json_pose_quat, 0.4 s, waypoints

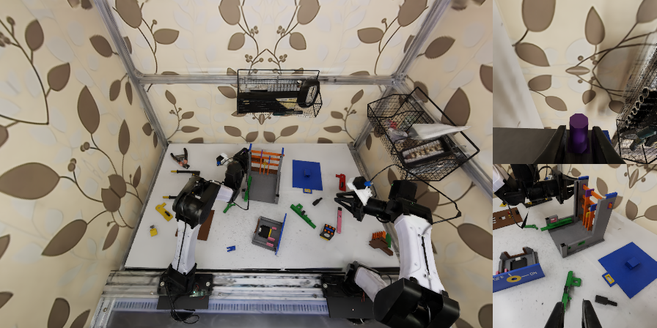R 245 -258 238, 56 71 -44, 78 -62 0, 15. L 533 89 166, 98 -22 0, 0 0 100, 25. Camera -127 70 889, 63 1 -78, 1 -100 -1
{"right": {"position": [0.245, -0.258, 0.238], "rotation": [0.233, -0.763, -0.368, -0.477], "gripper": 0.015}, "left": {"position": [0.533, 0.089, 0.166], "rotation": [0.550, 0.554, 0.442, 0.442], "gripper": 0.025}}

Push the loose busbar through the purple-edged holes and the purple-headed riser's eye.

{"right": {"position": [0.245, -0.257, 0.238], "rotation": [0.233, -0.765, -0.368, -0.474]}, "left": {"position": [0.514, 0.096, 0.164], "rotation": [0.553, 0.552, 0.441, 0.441]}}
